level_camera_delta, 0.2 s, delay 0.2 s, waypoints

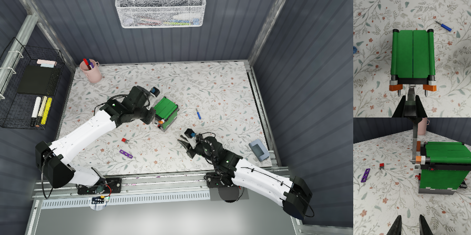R 25 834 318, -77 35 54, 58 0 82, 23. L -108 760 422, 36 81 46, 79 1 -62, 12. Camera 965, 0 89 46, 100 0 0

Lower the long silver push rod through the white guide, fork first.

R501500500499501499501 L506512502501501498488
